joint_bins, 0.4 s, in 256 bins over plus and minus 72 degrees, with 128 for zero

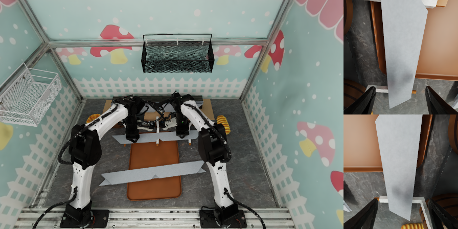R joints 22 130 119 -76 1 -72, 419 -130 86, 4 0 -100, 100 9 4, 78. L joints -25 126 112 -74 -2 60, 395 128 83, 3 3 -100, -99 -11 -3, 78. Camera -119 -75 894, 63 0 -78, 0 -100 0

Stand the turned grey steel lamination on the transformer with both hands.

128 130 127 130 128 128 214 129 130 127 130 129 128 214
